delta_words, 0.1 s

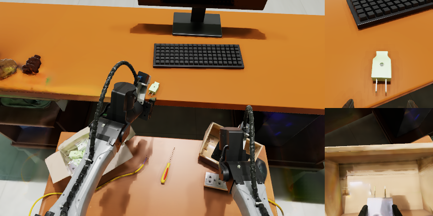R 240 724 209, 30 83 47, 87 -2 -50, 26. L -51 643 374, 35 57 74, 91 -1 -42, 58. Camera 850, 1 89 46, 100 -1 0

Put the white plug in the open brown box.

R left 1 up 4 away 2 tipaway 1 close 26 L left 1 up 20 away 4 tipaway 3 tipright 1 open 1
